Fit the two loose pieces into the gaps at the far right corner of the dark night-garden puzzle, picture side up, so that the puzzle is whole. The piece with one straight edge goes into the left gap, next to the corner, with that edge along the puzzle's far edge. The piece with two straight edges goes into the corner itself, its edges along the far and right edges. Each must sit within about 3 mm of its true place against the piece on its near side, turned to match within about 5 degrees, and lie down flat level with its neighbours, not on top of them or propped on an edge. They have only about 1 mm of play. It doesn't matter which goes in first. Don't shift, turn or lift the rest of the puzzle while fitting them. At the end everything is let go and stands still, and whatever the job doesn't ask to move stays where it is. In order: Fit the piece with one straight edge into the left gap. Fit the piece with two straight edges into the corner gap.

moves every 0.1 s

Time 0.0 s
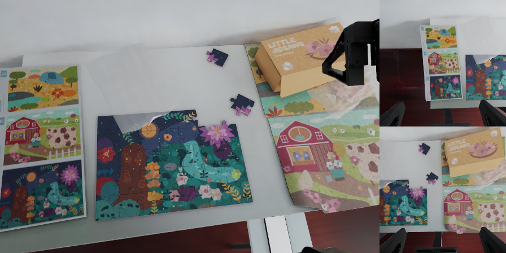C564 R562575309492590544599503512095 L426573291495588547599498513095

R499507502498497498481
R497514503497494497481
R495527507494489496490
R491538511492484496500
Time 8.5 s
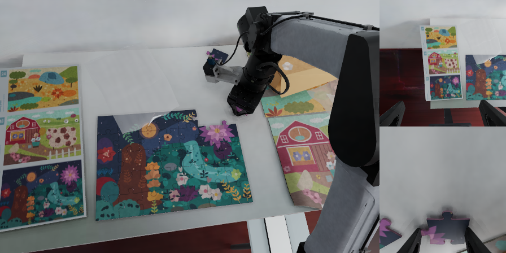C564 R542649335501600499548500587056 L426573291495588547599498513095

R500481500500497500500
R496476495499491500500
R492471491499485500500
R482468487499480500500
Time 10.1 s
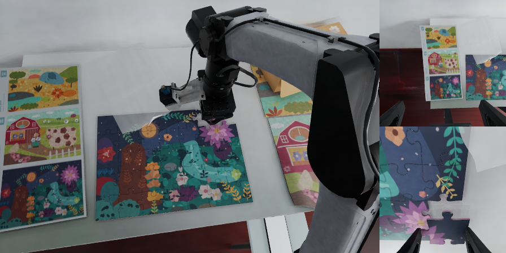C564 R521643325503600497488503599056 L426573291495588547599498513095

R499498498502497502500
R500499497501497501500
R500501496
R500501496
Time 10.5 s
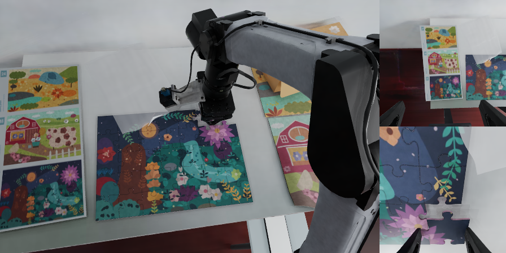C564 R521644326502600499487501599056 L426573291495588547599498513095

R500502496
R500503495
R501502495
R501500494
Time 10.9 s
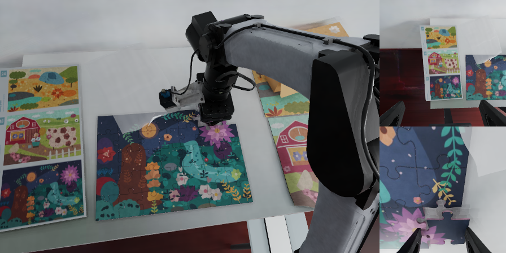C564 R521646326502600500487501599056 L426573291495588547599498513095

R501498494
R501498495
R501498494
R501498494
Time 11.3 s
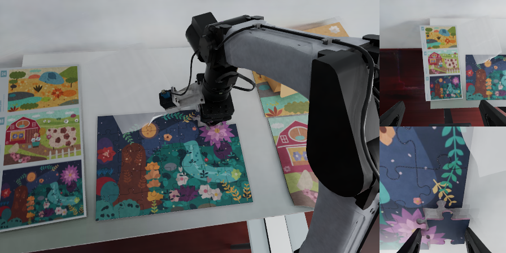C564 R521646326502600499487501599056 L426573291495588547599498513095

R501497495
R500496497
R500495497
R500496497
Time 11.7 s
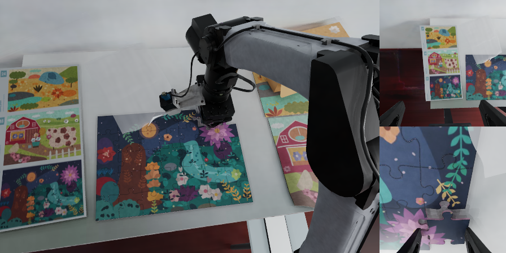C564 R521647325502600499485502599056 L426573291495588547599498513095

R500496498
R499495499
R499495500
R499495501
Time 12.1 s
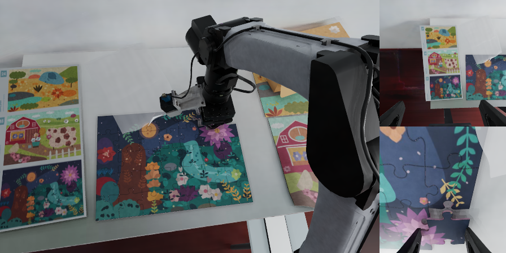C564 R521647324503600498485503599056 L426573291495588547599498513095

R499495502
R499497501
R499499501
hold
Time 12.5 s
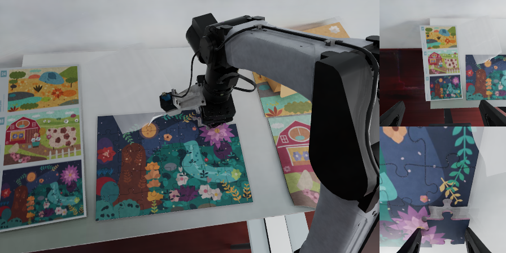C564 R521646324502600498485502599056 L426573291495588547599498513095

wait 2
R497502500501501501500
R495504500
R495504500
R495506500501502501500
R496507500500503501500
R497508500
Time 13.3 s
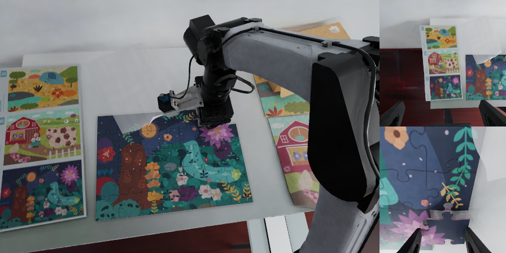C564 R520646324502600499485501599056 L426573291495588547599498513095

R498509501
R498509501
R499508500
R499508500
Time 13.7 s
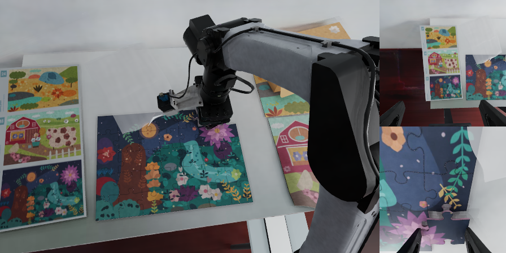C564 R520646324501600499486501599056 L426573291495588547599498513095

R499508499
R499507500
R500507499
R500506499
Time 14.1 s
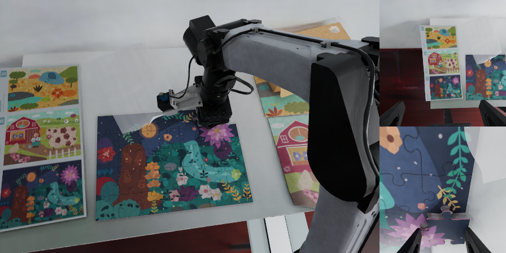C564 R519647324501600500487500599056 L426573291495588547599498513095

R501506499
R501504499
R500502499
hold
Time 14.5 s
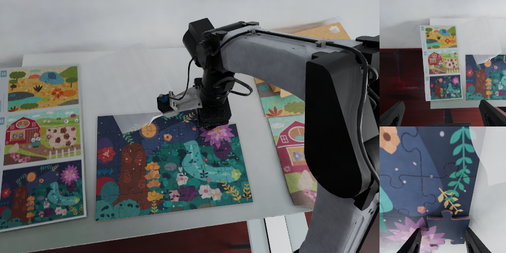C564 R519648324501600499487501599056 L426573291495588547599498513095

hold
hold
R500500500500500500514
R500500500500500500510
R500500500500500500505
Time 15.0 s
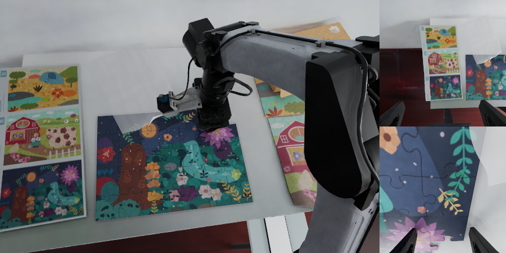C564 R519648324501600499487501599067 L426573291495588547599498513095

hold
hold
hold
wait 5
R500496500500500500510
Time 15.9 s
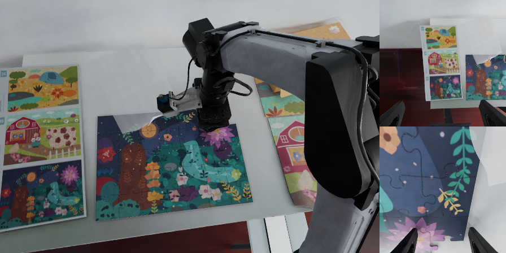C564 R519648324501600499487501599068 L426573291495588547599498513095

R500493500501500500510
R500490500500501500506
R500487500
R500485500500505502500
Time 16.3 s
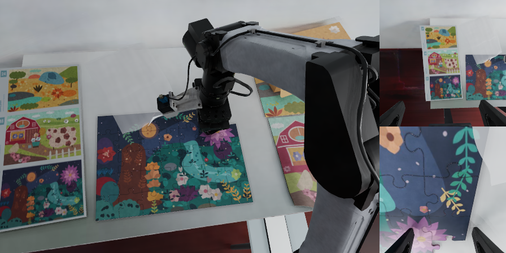C564 R519648323502600498488502599075 L426573291495588547599498513095

R499483502501509504500
R499481503502515507500
R500479504502520510500
R500478504503524512500
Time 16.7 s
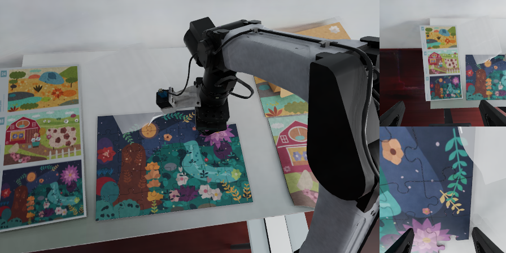C564 R518647322497600496500504600075 L426573291495588547599498513095

R501479505504527513500
R500481506505528513500
R498481508506528513500
R497482510508528514500
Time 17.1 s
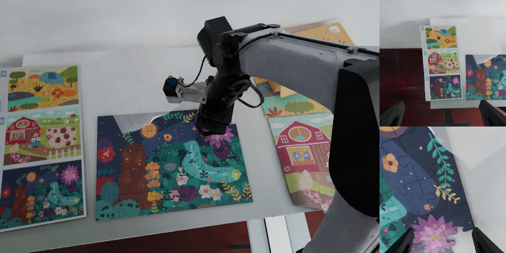C564 R519645321487599499525504597075 L426573291495588547599498513095

R497482512509529514500
R497482515510529513500
R497481519511529513500
R498482524513529513500
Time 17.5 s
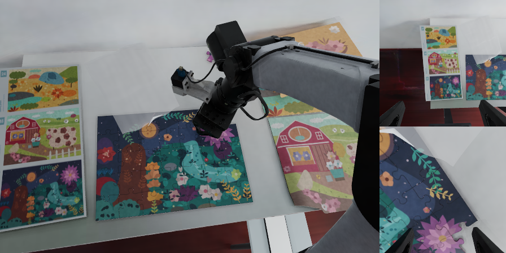C564 R519644321479597508549504587075 L426573291495588547599498513095

R500482526513529513500
R501482531514529512500
R501481535515529512500
R502481540516529511500
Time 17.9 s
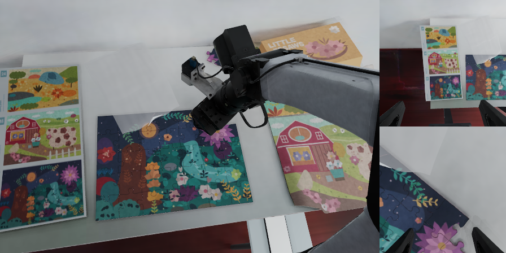C564 R519644325474595520570504571075 L426573291495588547599498513095

R504480543517530510500
R507480549519530508500
R509480552519531507500
R511480555520531506500
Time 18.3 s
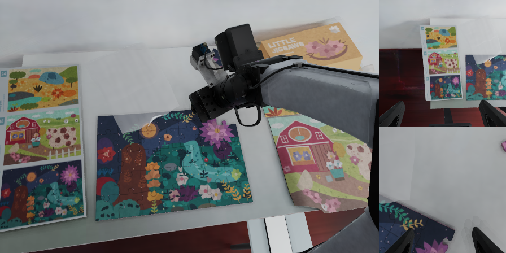C564 R519642334475590536586503552075 L426573291495588547599498513095

R512483556519531505500
R513487556518531504500
R514487557518531503500
R513481561521531503500
